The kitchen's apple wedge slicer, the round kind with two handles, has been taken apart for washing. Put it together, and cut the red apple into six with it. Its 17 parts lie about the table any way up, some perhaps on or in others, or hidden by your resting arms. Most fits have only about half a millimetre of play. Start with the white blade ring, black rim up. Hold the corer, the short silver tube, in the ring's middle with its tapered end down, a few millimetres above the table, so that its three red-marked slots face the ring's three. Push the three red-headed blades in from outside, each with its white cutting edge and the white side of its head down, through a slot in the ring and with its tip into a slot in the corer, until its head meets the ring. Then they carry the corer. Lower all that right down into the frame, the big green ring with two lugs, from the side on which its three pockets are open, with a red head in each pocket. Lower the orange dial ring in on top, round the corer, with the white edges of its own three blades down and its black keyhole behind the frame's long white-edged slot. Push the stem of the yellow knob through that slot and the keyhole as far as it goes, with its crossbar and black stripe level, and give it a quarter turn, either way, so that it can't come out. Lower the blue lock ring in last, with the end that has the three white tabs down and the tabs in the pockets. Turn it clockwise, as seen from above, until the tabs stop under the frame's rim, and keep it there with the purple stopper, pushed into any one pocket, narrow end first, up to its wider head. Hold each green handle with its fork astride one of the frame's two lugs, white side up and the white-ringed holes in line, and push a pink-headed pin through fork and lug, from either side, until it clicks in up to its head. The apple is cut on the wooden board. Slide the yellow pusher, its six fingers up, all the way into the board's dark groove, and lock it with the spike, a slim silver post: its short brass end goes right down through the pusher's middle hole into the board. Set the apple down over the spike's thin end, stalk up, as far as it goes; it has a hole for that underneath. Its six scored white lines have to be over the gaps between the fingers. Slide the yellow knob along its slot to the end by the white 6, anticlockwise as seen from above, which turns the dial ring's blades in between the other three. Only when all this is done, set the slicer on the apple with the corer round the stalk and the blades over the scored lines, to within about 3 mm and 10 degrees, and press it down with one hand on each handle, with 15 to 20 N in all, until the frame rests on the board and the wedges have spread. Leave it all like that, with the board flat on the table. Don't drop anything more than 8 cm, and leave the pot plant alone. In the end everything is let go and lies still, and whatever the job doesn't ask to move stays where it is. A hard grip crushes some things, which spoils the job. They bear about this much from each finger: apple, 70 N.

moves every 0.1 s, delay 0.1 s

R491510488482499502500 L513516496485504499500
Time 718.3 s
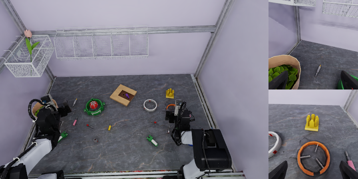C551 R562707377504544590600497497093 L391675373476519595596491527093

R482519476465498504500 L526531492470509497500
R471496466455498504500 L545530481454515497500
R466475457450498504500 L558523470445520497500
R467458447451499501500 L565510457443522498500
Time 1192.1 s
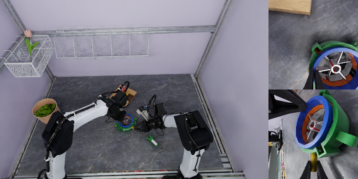C551 R498715348413549497540574554012 L475710365510596527590503457005

R505500499 L502500499500504500496
R506500499
R506500499
R506500499
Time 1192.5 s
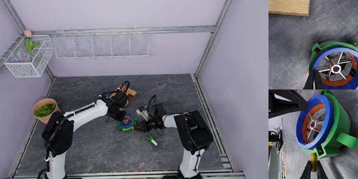C551 R498715348413549497540574554012 L475709365510596527589503455005

R506500499
R506500499
R506499499 L501501498
R506500499
R506500499
R504499499500501499490 L500500499
R501499499 L500500500
R501499499500501499514
L499500500
R502499499500501499519
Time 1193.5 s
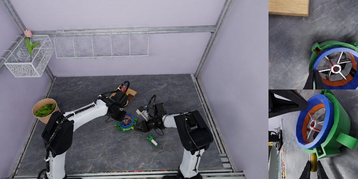C551 R498715348413549497540574554013 L475709365511596527589503454005

R500497497500500501507
R500496497
R499495496499499503500
R499495496499499503500
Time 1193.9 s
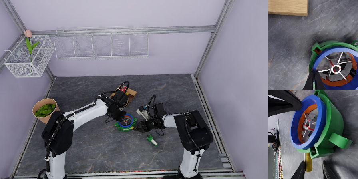C551 R498716349415552499544572553031 L475710365511596526588503453005

R499495496500499503500
R499495496500499503500
R499495496
R500495497
R500496497
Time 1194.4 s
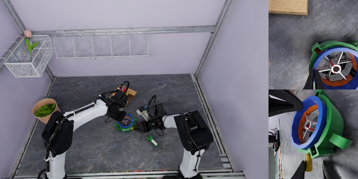C551 R498716349414551500543573554031 L475710365511596526588503453005

R500497497 L501500502
R500499497 L501500502
R500500498 L501500502
L502500502
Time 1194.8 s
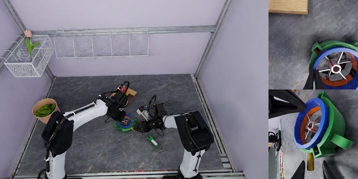C551 R498715349413550499542573554031 L475710365511596525588503453005

L502500502
L502499502
L502499502
L502499502
